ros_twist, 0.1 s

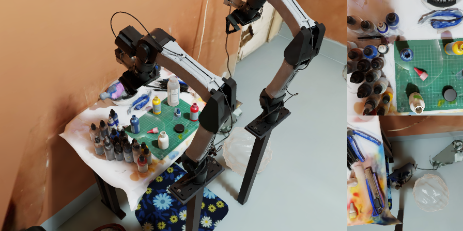R 269 -255 302, 44 0 -90, 0 -100 0, 92. L 269 244 290, 42 -2 -91, 5 -100 5, 73. Camera -404 688 1018, 50 -45 -74, -67 -74 0

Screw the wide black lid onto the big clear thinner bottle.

right_twist: {linear: {x: 0.000, y: 0.000, z: 0.000}, angular: {x: 0.00, y: 0.00, z: 0.00}}
right_gripper: {position: 0.092}
left_twist: {linear: {x: -0.050, y: -0.145, z: -0.180}, angular: {x: -0.49, y: 0.54, z: 0.86}}
left_gripper: {position: 0.058}
